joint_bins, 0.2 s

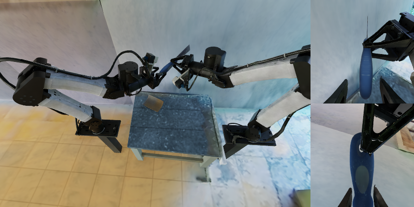R joints 52 86 42 36 -10 -107, 259 -2 631, 46 88 -12, -19 23 95, 31. L joints -65 69 30 28 -19 -4, 214 60 617, 70 -69 -18, -71 -71 0, 47. Camera -289 24 1077, 57 9 -82, 8 -100 -5

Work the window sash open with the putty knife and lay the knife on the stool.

128 128 128 128 128 128 0 130 133 132 127 130 127 129
